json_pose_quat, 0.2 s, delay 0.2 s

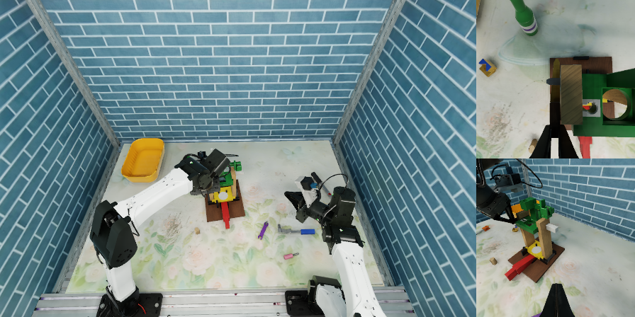R 282 -221 227, 68 68 -27, 70 -71 -2, 0. L 359 68 171, 46 8 -88, 14 -99 -1, 9. Camera -126 -45 914, 64 -1 -77, -2 -100 0
{"right": {"position": [0.282, -0.221, 0.227], "rotation": [0.237, -0.738, -0.299, -0.556], "gripper": 0.000}, "left": {"position": [0.359, 0.068, 0.171], "rotation": [0.024, -0.968, -0.069, -0.242], "gripper": 0.009}}

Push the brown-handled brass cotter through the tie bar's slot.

{"left": {"position": [0.360, 0.067, 0.170], "rotation": [0.019, -0.967, -0.071, -0.242], "gripper": 0.000}}
